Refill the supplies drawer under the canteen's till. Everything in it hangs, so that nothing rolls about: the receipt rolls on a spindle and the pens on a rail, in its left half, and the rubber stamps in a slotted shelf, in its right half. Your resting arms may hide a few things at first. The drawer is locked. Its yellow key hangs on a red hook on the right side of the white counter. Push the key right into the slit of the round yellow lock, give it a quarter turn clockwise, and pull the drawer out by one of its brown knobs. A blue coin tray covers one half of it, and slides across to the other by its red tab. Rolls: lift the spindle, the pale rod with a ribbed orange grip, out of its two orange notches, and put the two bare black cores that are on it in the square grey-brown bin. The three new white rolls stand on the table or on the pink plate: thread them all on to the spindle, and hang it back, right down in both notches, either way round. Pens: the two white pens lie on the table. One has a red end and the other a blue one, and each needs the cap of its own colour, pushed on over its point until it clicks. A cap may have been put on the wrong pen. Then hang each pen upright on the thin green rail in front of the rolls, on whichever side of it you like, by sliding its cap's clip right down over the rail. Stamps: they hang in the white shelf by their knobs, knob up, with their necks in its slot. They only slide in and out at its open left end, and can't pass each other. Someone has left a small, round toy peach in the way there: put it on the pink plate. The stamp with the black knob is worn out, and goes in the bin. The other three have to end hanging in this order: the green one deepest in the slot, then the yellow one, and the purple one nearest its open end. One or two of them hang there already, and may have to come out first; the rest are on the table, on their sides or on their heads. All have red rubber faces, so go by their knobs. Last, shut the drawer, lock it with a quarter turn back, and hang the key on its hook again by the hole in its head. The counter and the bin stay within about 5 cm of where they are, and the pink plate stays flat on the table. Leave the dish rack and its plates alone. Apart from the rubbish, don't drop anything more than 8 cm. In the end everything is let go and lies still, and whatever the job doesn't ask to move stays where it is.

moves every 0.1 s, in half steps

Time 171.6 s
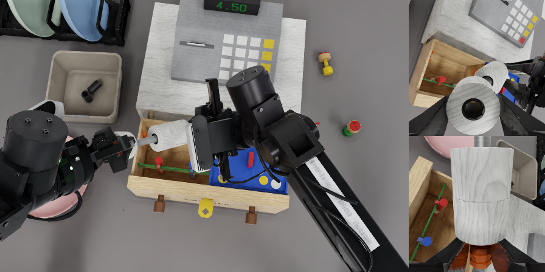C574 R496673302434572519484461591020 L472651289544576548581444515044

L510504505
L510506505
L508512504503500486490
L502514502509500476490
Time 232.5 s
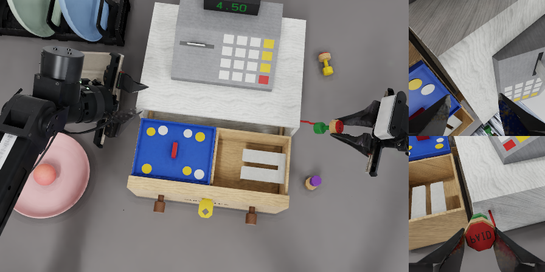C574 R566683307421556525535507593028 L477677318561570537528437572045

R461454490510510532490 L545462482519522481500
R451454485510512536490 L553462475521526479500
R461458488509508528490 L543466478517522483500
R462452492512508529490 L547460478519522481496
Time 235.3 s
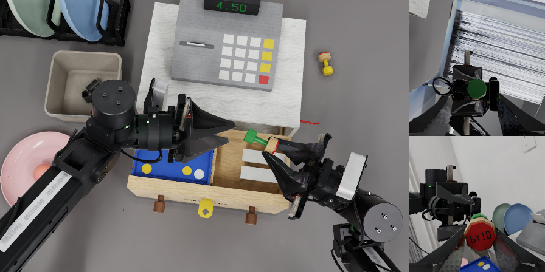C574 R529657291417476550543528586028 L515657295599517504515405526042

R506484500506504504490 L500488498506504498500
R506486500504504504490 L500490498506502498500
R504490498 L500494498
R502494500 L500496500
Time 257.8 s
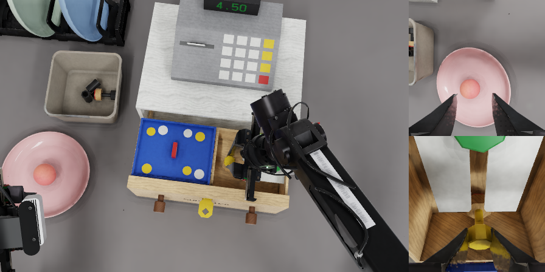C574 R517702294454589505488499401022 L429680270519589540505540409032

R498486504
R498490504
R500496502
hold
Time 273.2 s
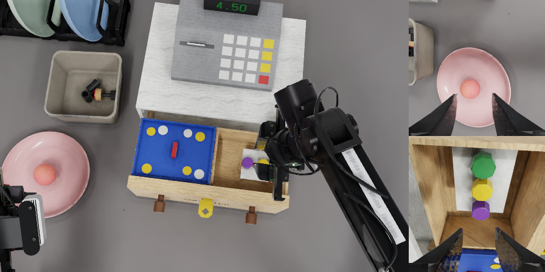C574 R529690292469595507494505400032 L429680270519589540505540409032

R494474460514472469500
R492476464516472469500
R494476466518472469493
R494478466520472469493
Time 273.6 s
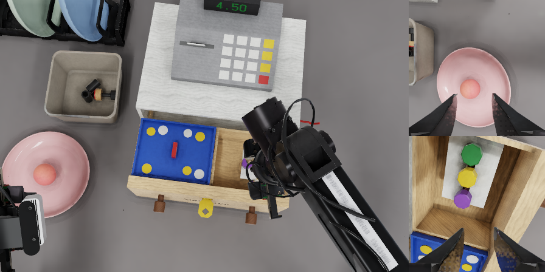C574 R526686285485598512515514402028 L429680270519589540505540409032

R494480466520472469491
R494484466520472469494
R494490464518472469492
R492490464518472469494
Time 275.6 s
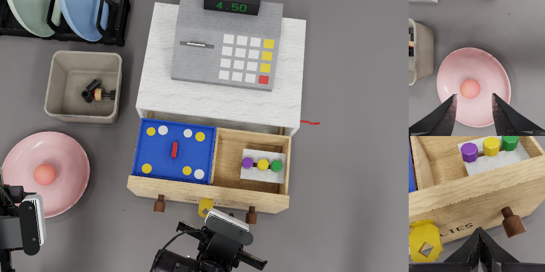C574 R518701267527569567591505459000 L429680270519589540505540409032

R501510516508494494500
R503508514508494494500
R503510514508494494500
R501508514506496494500
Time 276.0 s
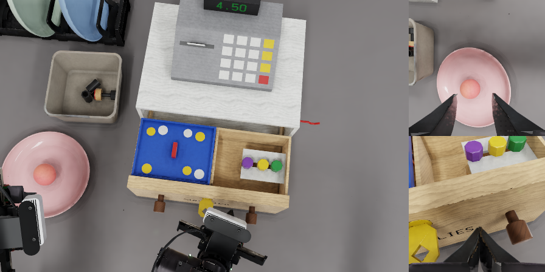C574 R519704268527567570593503462000 L429680270519589540505540409032

R501506514506496494500
R503502510506498496500
R502498506
R502496504
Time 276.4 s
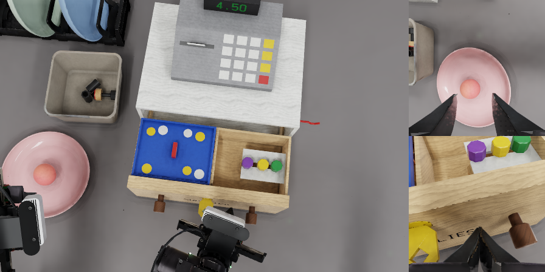C574 R519705269527565571593502463000 L429680270519589540505540409032

R502498504
R502498504
R500496504
R500496502
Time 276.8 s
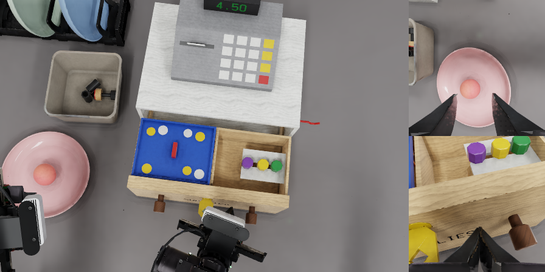C574 R519705270527565571593502463000 L429680270519589540505540409032

hold
hold
hold
R501500516
R504500532
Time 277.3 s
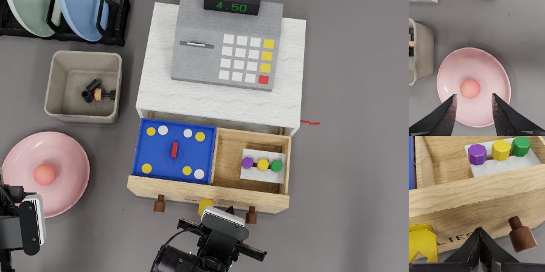C574 R519704271527564572593501464000 L429680270519589540505540409032

R505500558
R506498574
R506498574
R506496574
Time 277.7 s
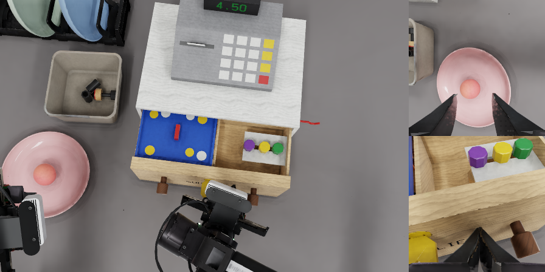C574 R520705282528565571593500464000 L429680270519589540505540409032

R504496576
R504496574
R504496576
R504496574
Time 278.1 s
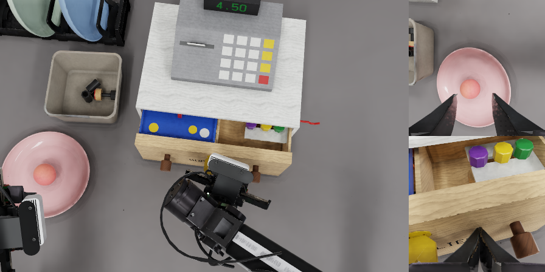C574 R522705295528565571593499464000 L429680270519589540505540409032

R504496572
R500498548
R498498538
R498498538
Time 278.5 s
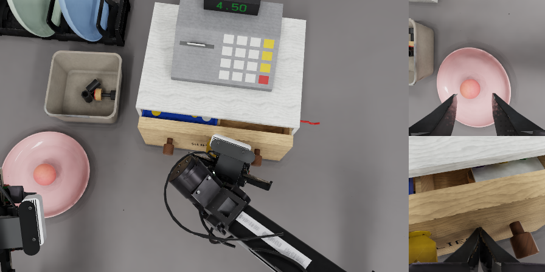C574 R523705303528565571593499464000 L429680270519589540505540409032

R498498540
R498498536504500506500
R496498530
R495498526
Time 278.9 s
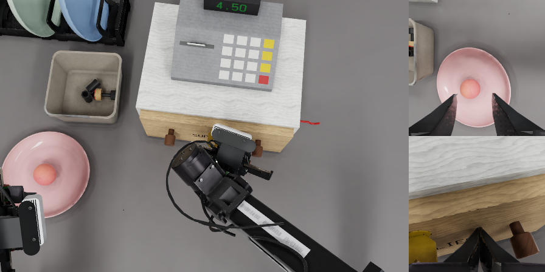C574 R524705308528564571593499464000 L429680270519589540505540409032

R495498526
R495498526
R495498526
R495498522
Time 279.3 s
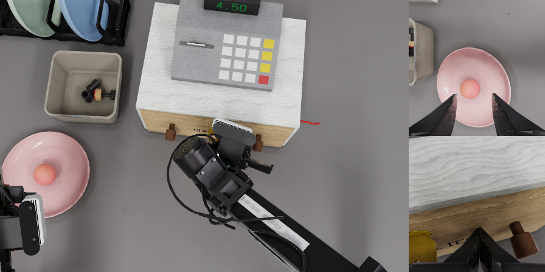C574 R524705310529564571593499464000 L429680270519589540505540409032

R495498516
R495498512
R495498510
R495498510
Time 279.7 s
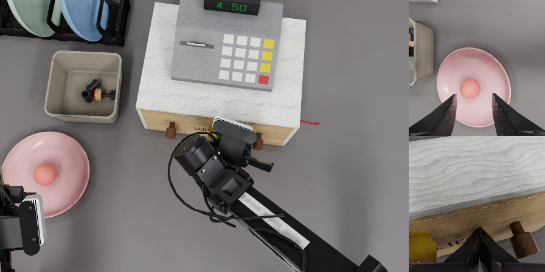C574 R524705311528564571593499464000 L429680270519589540505540409032

R494498508
R494498504
R494498502
R494498502
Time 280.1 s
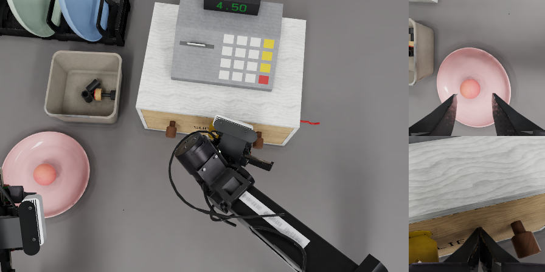C574 R524705312527564571593500464000 L429680270519589540505540409032

R496498502
R498498502
hold
R498498502
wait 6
R495494472506498498500
R489492442512496497500
R495492438510498493500
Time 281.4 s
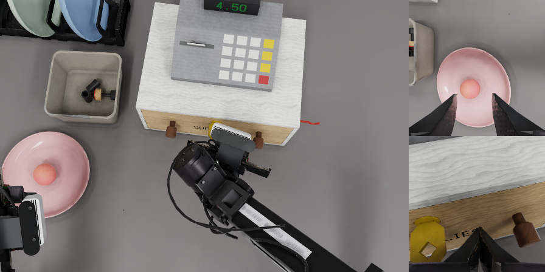C574 R521703308524560576594504466000 L429680270519589540505540409032

R498490452517494489514
R502486464527492485511
R498480468535490482524
R488478469537488482516
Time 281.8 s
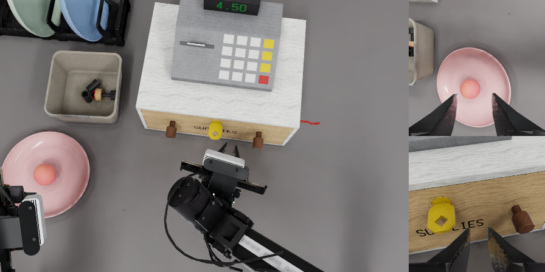C574 R518700302522543588596506473022 L429680270519589540505540409032

R485484473537488482525
R479486477539488482517
R473496487537488484512
R474506495533490484500
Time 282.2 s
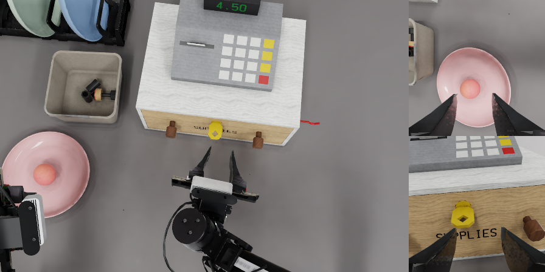C574 R513698300516517597598507482045 L429680270519589540505540409032

R484506497521492485500
R492504502513494487500
R494508508507496488500
R495516510505496488500
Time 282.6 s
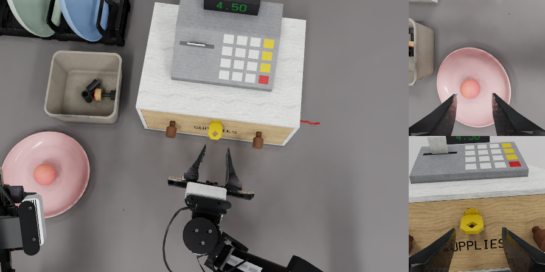C574 R511697301515505599599506485046 L429680270519589540505540409032

R493514510503494488500
R493514510503494488500
R491514511503494488500
R492516506501494488500
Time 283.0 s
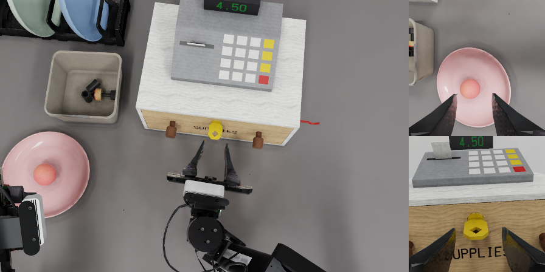C574 R511697304514499599599505486046 L429680270519589540505540409032

R494514502497494490500
R496516500495496490500
R494518498493496490500
R494518496493496490500
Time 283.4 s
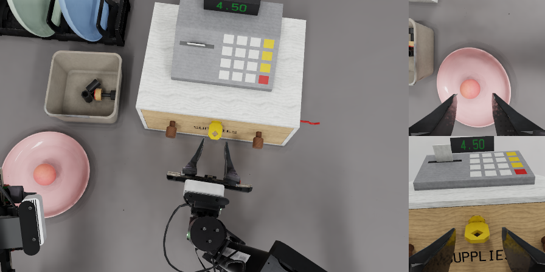C574 R510697304514497599599506487046 L429680270519589540505540409032

R496518496493496490500
R496518496493496490500
R496516496494496492500
R496510498496498494500
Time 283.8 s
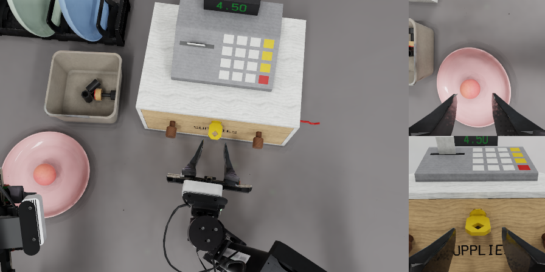C574 R510699304512500599599501488046 L429680270519589540505540409032

hold
hold
hold
R503498512
R503498524
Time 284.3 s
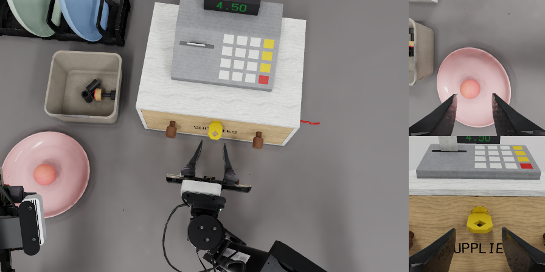C574 R510699305511500599599500489046 L429680270519589540505540409032

R503498528
R503500524
R501504518
R501506518
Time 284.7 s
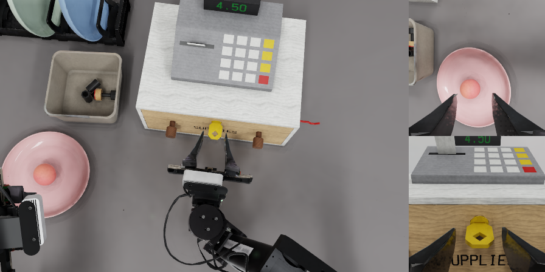C574 R510699309512500599599500488046 L429680270519589540505540409032

R503506518
R503504518
R501504514
R500506508500500500460
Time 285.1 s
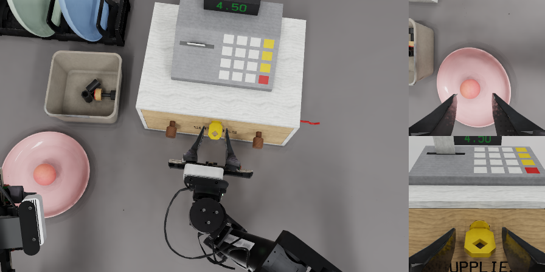C574 R511699311512500599599500488039 L429680270519589540505540409032

R500506504500500500460
R500504502500500500468
R500504502500500500473
R502504502500500500473
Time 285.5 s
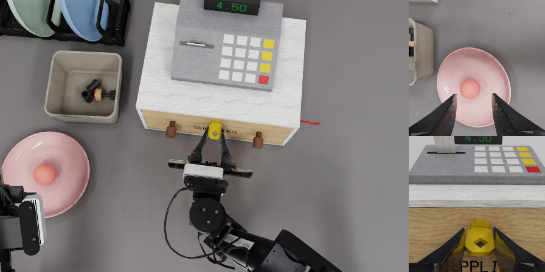C574 R511699312511500599599500489027 L429680270519589540505540409032

R502504502500500500473
R500504502
hold
hold
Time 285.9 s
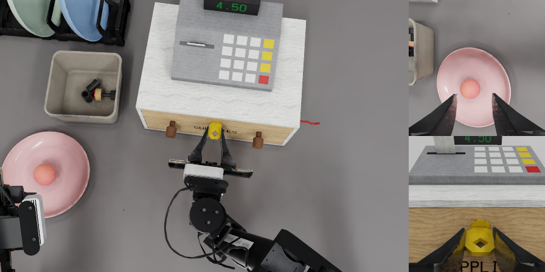C574 R511699312512499599599501488027 L429680270519589540505540409032

hold
R500502502
R498502504
R498502504494500462490
R496502502490500424490
R496502502487500399490
R496502502486498393490
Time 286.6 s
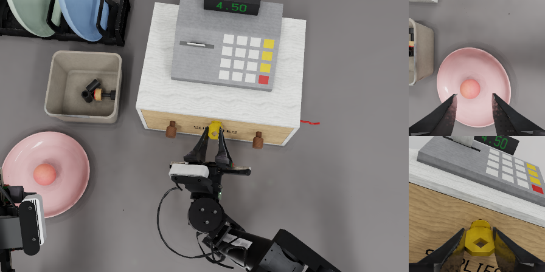C574 R510699312512500599590458489027 L429680270519589540505540409032

R496502502486498391490
R498502502486498391490
R498500502488498392490
R498500502488498392490
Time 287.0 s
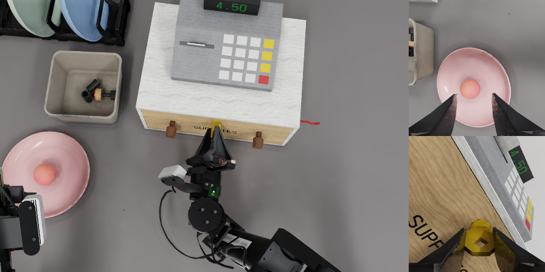C574 R510699312512500599545411495027 L429680270519589540505540409032

R498500502488500392490
R498500502486500393490
R498498502492498432490
R498498502496498468490
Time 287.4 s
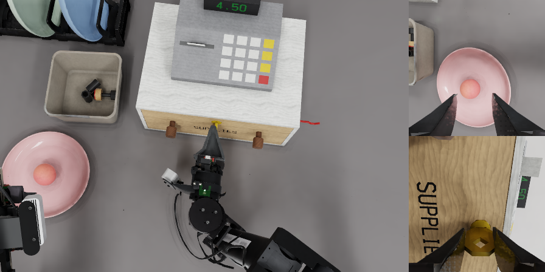C574 R510700312512500599495400501027 L429680270519589540505540409032

R498498502499498490490
hold
hold
hold
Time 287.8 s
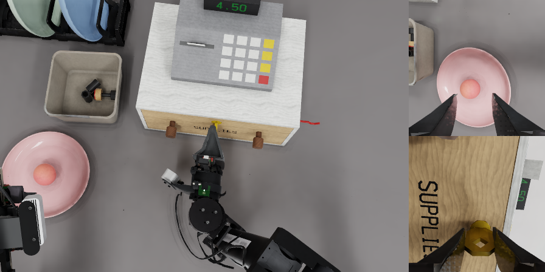C574 R510700312512500599492400501027 L429680270519589540505540409032

hold
hold
R497498482
R494498464
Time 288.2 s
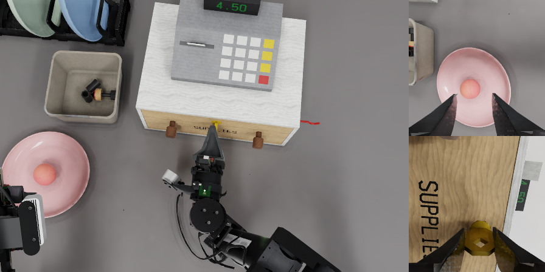C574 R510700311510500599492400500027 L429680270519589540505540409032

R497500448
R497500434
R508494419492508504490
R520490415484506505490
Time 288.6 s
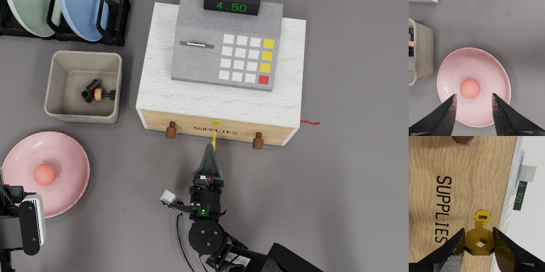C574 R509700300508503600488401504027 L429680270519589540505540409032

R549472447475508511490
R569466470467510512490
R551478483476510509490
R552484491472508507490
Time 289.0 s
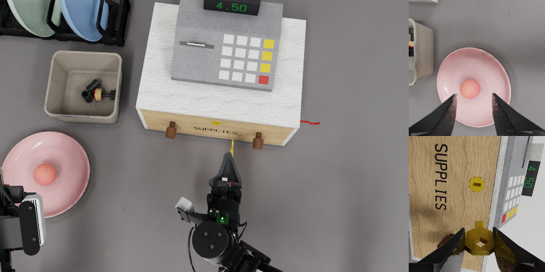C574 R518695295510521597492403522027 L429680270519589540505540409032

R560470499466506508490
R573448508465508514490
R575456510462508510490
R573466510460504506490
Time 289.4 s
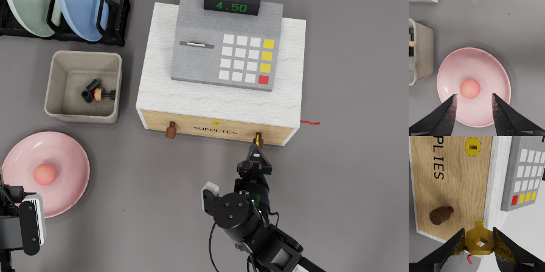C574 R531688298511545588498411546027 L429680270519589540505540409032

R569464510462504508490
R544472506476504507490
R545474510476504505490
R553470515470502506490
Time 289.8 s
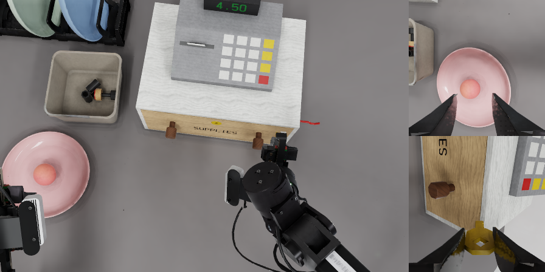C574 R541684300509564576502423564027 L429680270519589540505540409032

R547468516480504503490
R545480514478502503490
R551484517470500504490
R545480516480504501490
